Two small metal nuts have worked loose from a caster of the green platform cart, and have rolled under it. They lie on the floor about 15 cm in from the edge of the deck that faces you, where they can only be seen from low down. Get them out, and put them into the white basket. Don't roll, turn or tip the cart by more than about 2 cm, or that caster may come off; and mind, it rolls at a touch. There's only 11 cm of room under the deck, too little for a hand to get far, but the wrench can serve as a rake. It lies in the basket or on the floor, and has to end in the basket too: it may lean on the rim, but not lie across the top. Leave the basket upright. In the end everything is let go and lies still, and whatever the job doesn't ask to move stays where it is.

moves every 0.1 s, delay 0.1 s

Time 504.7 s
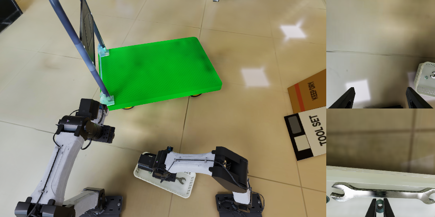C556 R506728306509599509597494476012 L439682337505594532599500485074

R490498499499501507490
R490497499499501507521
R490497499499501507521
R491497499498501507518
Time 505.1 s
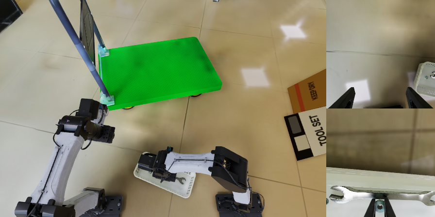C556 R506729306509599509597494476031 L439682337505594532599500485074

R490495499498501507500
R491495499499501507500
R491495499499500506500
R493495499499500505500
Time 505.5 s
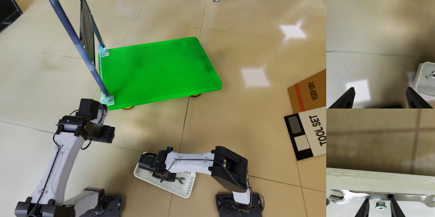C556 R506729306506599509597496475032 L439682337505594532599500485074

R495495499499500504500
R497495500
R499494500
R500494500
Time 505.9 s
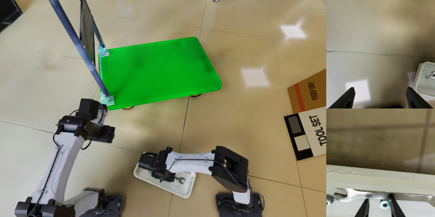C556 R504729305503600507597499475032 L439682337505594532599500485074

R501494501
R501495501
R502497501
R502499500
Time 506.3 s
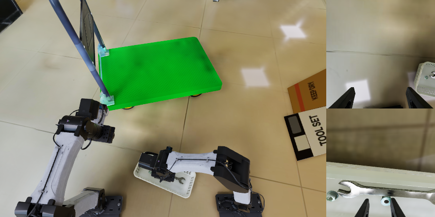C556 R504728305501600507597500475032 L439682337505594532599500485074

R502500500
R502500500
hold
hold
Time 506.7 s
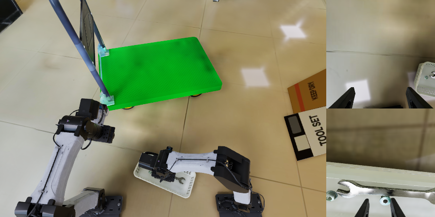C556 R504728305502600507597500475032 L439682337505594532599500485074

R508493498500500496500
R516486496498500492500
R518469495498500491500
R515453496498500493500
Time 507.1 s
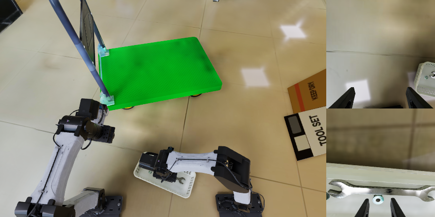C556 R508726304509599505597493475032 L439682337505594532599500485074

R508437498500500496507
R505430499500500498507
R501435501501500500516
R499442501501500501513
